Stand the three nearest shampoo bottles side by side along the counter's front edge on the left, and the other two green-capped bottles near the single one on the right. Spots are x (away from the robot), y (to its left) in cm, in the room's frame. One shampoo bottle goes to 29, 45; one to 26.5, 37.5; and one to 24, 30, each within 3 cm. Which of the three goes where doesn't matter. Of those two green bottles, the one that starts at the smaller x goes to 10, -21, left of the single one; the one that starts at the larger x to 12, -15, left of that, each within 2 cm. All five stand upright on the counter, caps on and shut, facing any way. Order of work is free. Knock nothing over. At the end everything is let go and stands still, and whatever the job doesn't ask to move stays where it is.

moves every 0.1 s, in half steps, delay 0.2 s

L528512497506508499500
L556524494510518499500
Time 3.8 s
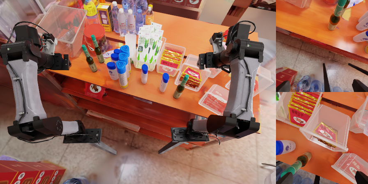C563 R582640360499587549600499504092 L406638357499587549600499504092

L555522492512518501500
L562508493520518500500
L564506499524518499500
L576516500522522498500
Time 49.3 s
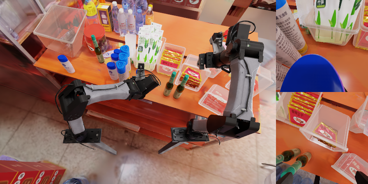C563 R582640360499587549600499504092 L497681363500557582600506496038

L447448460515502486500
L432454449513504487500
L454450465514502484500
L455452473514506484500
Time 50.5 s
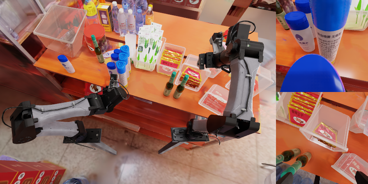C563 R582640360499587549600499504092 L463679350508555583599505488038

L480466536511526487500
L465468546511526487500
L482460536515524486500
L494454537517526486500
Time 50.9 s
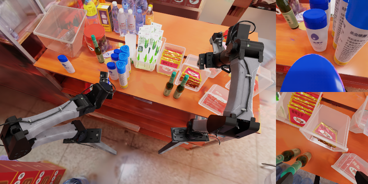C563 R582640360499587549600499504092 L451680355509558581599504486038

L493452543519524486500
L474452553520518484500
L485450544523516485500
L491448547525516487500
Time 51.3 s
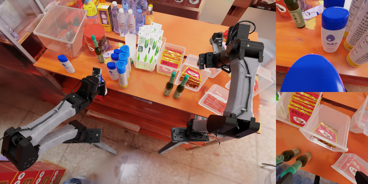C563 R582640360499587549600499504092 L440681361509560580599503486038

L488448554525516487500
L471450566525510489500
L482444556525508491500
L487434562529508491500
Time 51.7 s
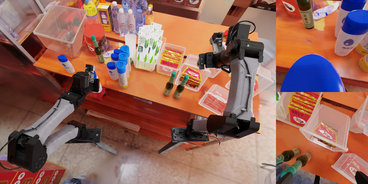C563 R582640360499587549600499504092 L430683366507562578599501490038

L482424570531506491500
L463420585533498492500
L476412577538500494500
L479406581540500496500
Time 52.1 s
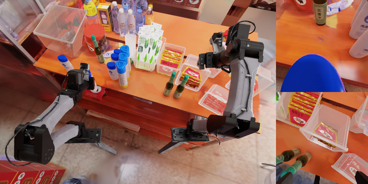C563 R582640360499587549600499504092 L423687370503564576600500495038

L471406586540498496500
L454408596538492498500
L467408582538496498500
L467408582538496500500
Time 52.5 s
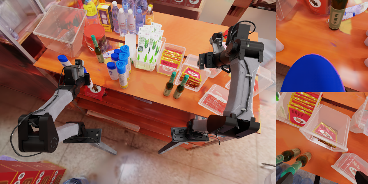C563 R582640360499587549600499504092 L415686376497564577600500504038

L459410587536494500500
L446412596536488502500
L459412583536492502500
L460428579536492502500
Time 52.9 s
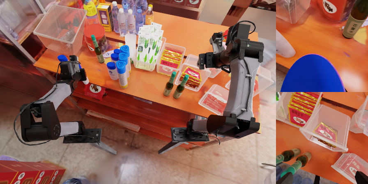C563 R582640360499587549600499504092 L407686384490563577599500513038

L460442577534490502500
L460446575534490502500
L475452563535494504500
L486446556537498504500
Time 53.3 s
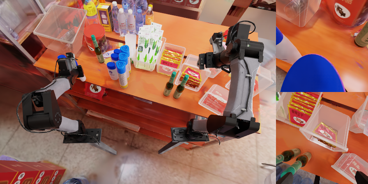C563 R582640360499587549600499504092 L401690389486564576598500518038

L495460545532500502500
L496464537530500503500
L499470528526500501500
L503478524522500502500
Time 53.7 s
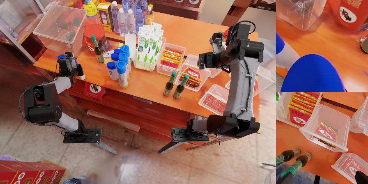C563 R582640360499587549600499504092 L399690393484558580598500519038

L504484520518502500500
L506488517514502498500
L507494513512502499500
L509500511510502499500
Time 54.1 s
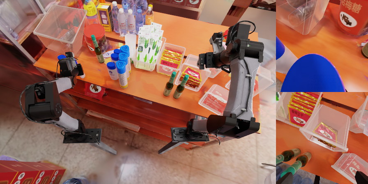C563 R582640360499587549600499504092 L399690395483555582598500520038

L511502509508502497500
L509502507506502497500
L508502503
L508502503
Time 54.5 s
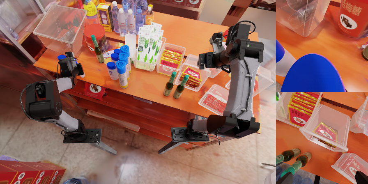C563 R582640360499587549600499504092 L398690395483553583598500520038

L508502503
L508502503
L508502503
L508502503
L508502501
L508502501
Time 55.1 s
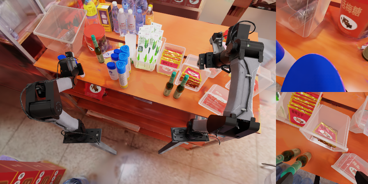C563 R582640360499587549600499504092 L398690396483553583598500520038

L508502501
L508502501
L508502499
L508502499
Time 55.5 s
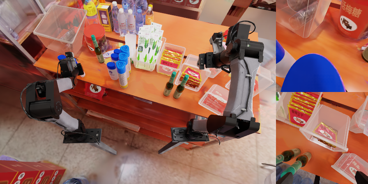C563 R582640360499587549600499504092 L398690396483552584598500521038

L508502499500502498516
L508502499500502498516
L506502501500502500510
L506496501
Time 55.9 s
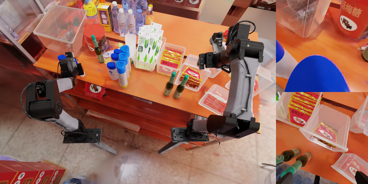C563 R582640360499587549600499504092 L399691395483553583598499521053

L504494504
L504490504
L510480477
L514468448
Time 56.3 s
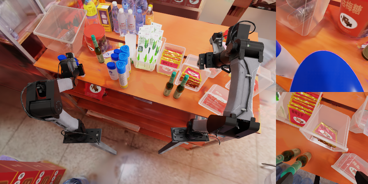C563 R582640360499587549600499504092 L399692395483553583598499521053

L524452427502504500500
L528430424504506502500
L528438441504508500500
L545458451492508499500
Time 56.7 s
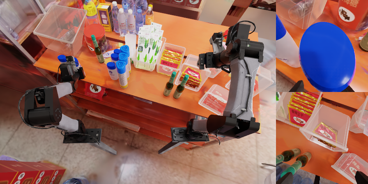C563 R582640360499587549600499504092 L401688386484553583598499520053

L564470461482508498500
L571470468479508496500
L564438501484502498505
L560414532488496499505
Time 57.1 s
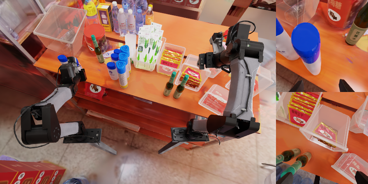C563 R582640360499587549600499504092 L411685380490558581599499513053

L554414552492498501500
L540436556490500501500
L526460550486500502500
L526458553488504501500
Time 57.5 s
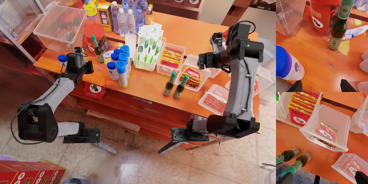C563 R582640360499587549600499504092 L422673389493561579599498510058

L530450555494508501500
L528450549496510502500
L524458536496510502500
L521466530496510500500
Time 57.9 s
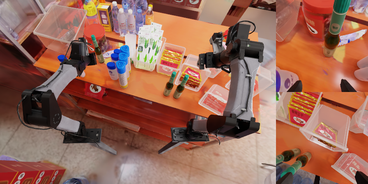C563 R582640360499587549600499504092 L426668399494565576600499509058

L519470526498510500500
L517472526498510502500
L519472522500510502500
L518472520500510502500
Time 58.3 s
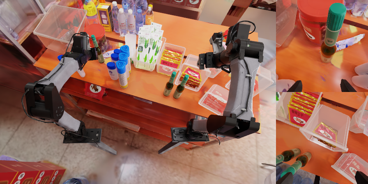C563 R582640360499587549600499504092 L427667404494566575600499509058

L518472518502510500500
L518470518502510500500
L518470518502512500500
L518470516502512500500
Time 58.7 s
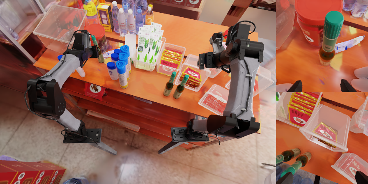C563 R582640360499587549600499504092 L428667407494566575600499508058

L517472510502512500500
L515474504502510500500
L512474503502510502500
L512474503502510502500
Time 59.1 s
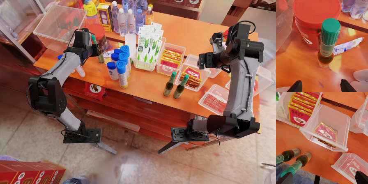C563 R582640360499587549600499504092 L429667408495567575600499507058

L512474503502510502500
L512474503502508500500
L512472503502508500500
L512472503502508500500
L513472505502508500500
L512474503502508500500
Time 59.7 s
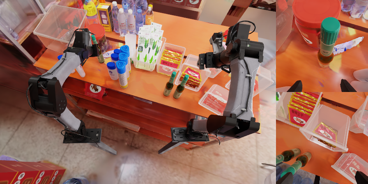C563 R582640360499587549600499504092 L429667408495567574600499507058

L512474503502508500500
L512474503502508500500
L512474503502508500500
L513484525502508500500
L513492549502508500500
L513500565504508500500
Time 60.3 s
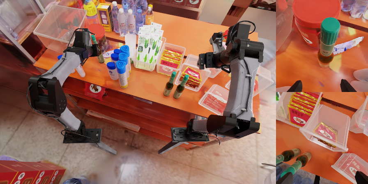C563 R582640360499587549600499504092 L429667410495567574600500507058

L511498565504508500500
L508486557508508499500
L508470555512510499500
L507466549512510499500
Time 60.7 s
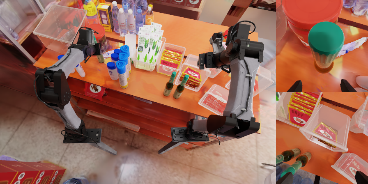C563 R582640360499587549600499504092 L430674417495570571600500507058

L505466546512508499500
L502468540512508499500
L502470534512508499500
L502468534512508499500
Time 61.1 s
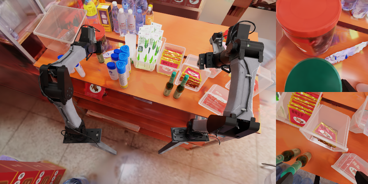C563 R582640360499587549600499504092 L431675422496570572600500506058

L502466536512506499500
L502466536512506499500
L502464532510506499500
L501464526510506499500
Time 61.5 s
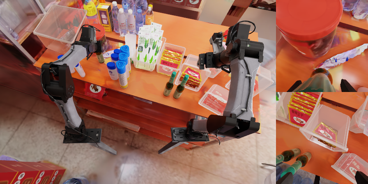C563 R582640360499587549600499504092 L431676424496569572600500506058

L500462522510508499500
L502464516510508499500
L502466516508506499500
L502466516510506501500
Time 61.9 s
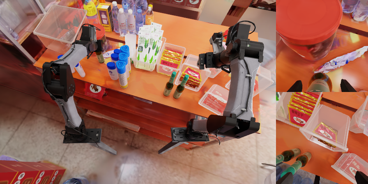C563 R582640360499587549600499504092 L431675425496569572600500506058

L502466516508506501500
L502466516508506501500
L502466516508506499500
L502466516508506499500
L502466516508506501500
L502468516508506501500
L502468514508506501500
L502468514508506501500
L502468514508506501500
L502468514508506499500
L502468514508506501500
L502470514508506499500
L501474512506506499500
L501474512506506499500
L501474512506506499500
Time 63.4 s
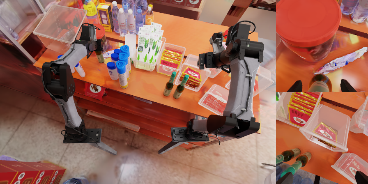C563 R582640360499587549600499504092 L431675426496568573600500505058

L501476510506504499500
L501478510506504499500
L501478510506504499500
L501478510506504499500
L501478510506504499500
L501478510506504499500
L501480510506504499500
L499484506
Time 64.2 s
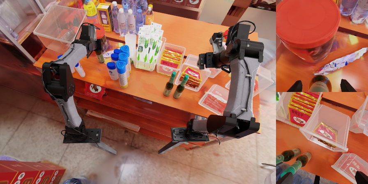C563 R582640360499587549600499504092 L431673426497568574600500504058

L500492504
L502494502
L502494502
L500494502
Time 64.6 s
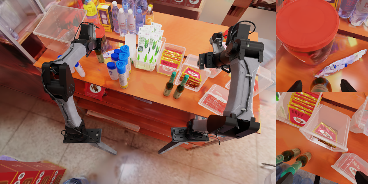C563 R582640360499587549600499504092 L431672427498566575600500503058

L502494502
L500494502
L500494502
L500494502
L500494502
L500494502
L500494502
L500496500
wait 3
L500500498500500500495
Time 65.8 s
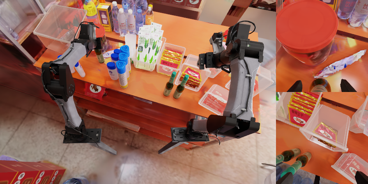C563 R582640360499587549600499504092 L431672428498566575600500503058

L500500498500500500495
L500500498500500500490
L500500498500500500490
L500500498498500500490
L500500498498500500490
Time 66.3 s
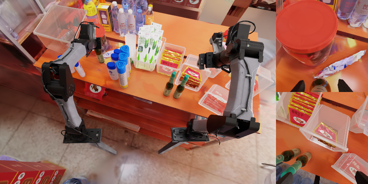C563 R582640360499587549600499504092 L431672428498566575600500503045

L500500498498500500490
L500500498498500500490
L500500498498500500490
L500500498498500500490
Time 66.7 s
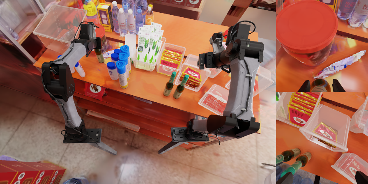C563 R582640360499587549600499504092 L431672428498566575600500503031

L502500498498500500490
L504500498498500500490
L502500498500500500490
L502500498500500500495
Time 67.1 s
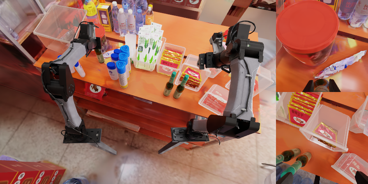C563 R582640360499587549600499504092 L430671428498566575600500503024

L502500498500500500495
L502472498500500500495
L502444498500500500505
L492420479
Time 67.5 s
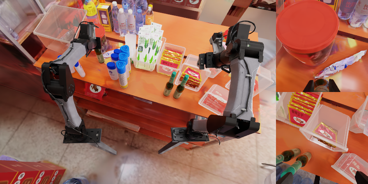C563 R582640360499587549600499504092 L430671427498566575600500503023

L480396468506500499500
L480400444510502499500
L483394421514504498500
L491388417522506498500
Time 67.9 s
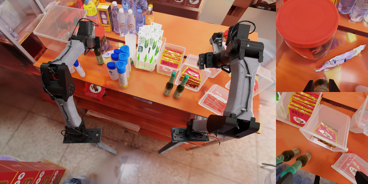C563 R582640360499587549600499504092 L429670423498573568600500502023

L507406413522508498500
L517432416520510498500
L525456415516512498500
L522460443516510498500
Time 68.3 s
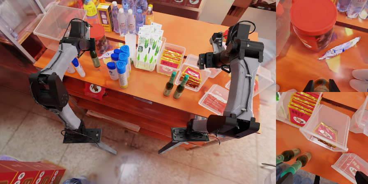C563 R582640360499587549600499504092 L427661409500571570600500500023

L532452446518512498500
L538448442522514498500
L540450423522516498500
L532446444522512498500
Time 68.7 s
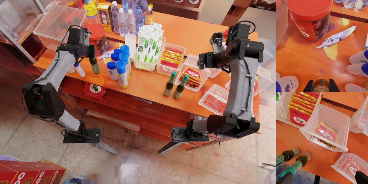C563 R582640360499587549600499504092 L430662398503573568600500495023

L533446448522512496500
L536456444520512496500
L542466425518516496500
L532464446516512496500
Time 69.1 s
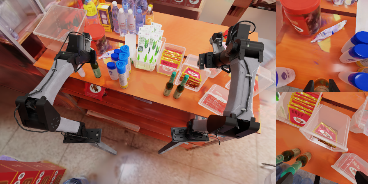C563 R582640360499587549600499504092 L435660388508571570599500489023

L534462446516512496500
L538468444516512496500
L546476427516516496500
L530474444514510496500
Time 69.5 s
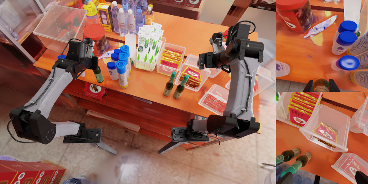C563 R582640360499587549600499504092 L442659376516570570598499479023

L531472450514508496500
L539474451514510496500
L554480438514514496500
L533480452511506495500
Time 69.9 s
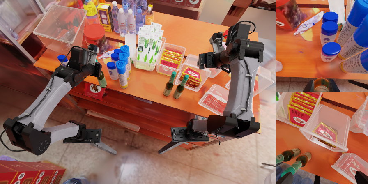C563 R582640360499587549600499504092 L448658368522570568595499470023

L532478462513504494500
L541480467513506494500
L556480460513510494500
L541478471511506493500
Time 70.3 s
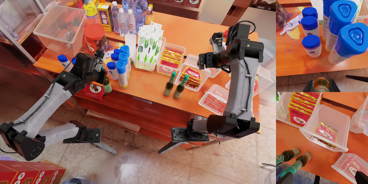C563 R582640360499587549600499504092 L457658359529570566591500460023

L542476483513504493500
L551476492513506493500
L572476492515512492500
L558476500513508491500
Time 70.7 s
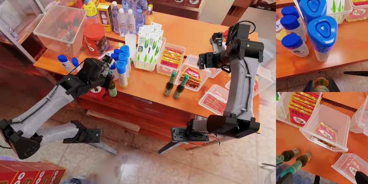C563 R582640360499587549600499504092 L466659353536570562587500450023

L564468511515506486500
L574456518518508484500
L595450518520514482500
L609442520520516480500
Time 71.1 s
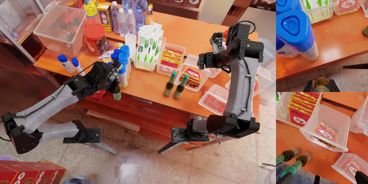C563 R582640360499587549600499504092 L474663349539574555581501441023

L611436524522516477500
L609434524521516476500
L609438524519518476500
L611440524518520478500
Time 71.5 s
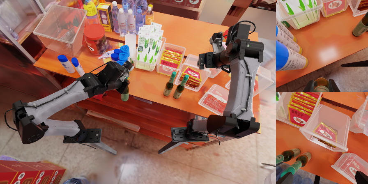C563 R582640360499587549600499504092 L488664350545573551575501434023

L609440522518518478500
L611440522517520476500
L613440524517518476500
L605440525515516476500
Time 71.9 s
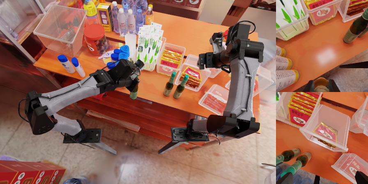C563 R582640360499587549600499504092 L501664352549573547569501427023

L608440526515516476500
L610440526515516476500
L601440525516516478500
L606446527516516478500
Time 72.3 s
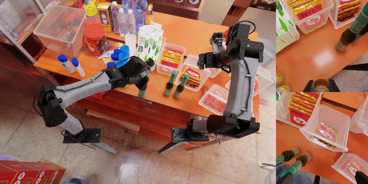C563 R582640360499587549600499504092 L514664356553573543563500422023

L607450524516516478500
L593450520514514478500
L578468514514512478500
L561480509514510478500
